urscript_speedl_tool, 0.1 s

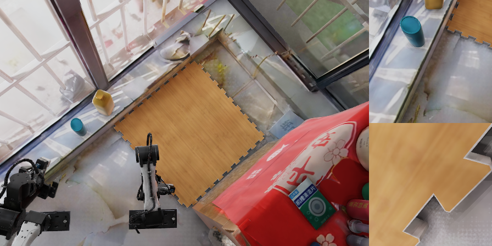R 51 1717 6, 15 94 30, -21 33 -92, 0. L -351 1247 29, 25 78 58, 92 0 -40, 93. Camera 1747, 12 98 17, 99 -12 0

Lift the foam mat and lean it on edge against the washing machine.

speedl(in_tool([0.046, -0.069, 0.030, 0.16, 0.12, 0.27]), a=5) # right
rq_move(255) # right
speedl(in_tool([0.000, 0.000, 0.000, 0.00, 0.00, 0.00]), a=5) # left
rq_move(0) # left
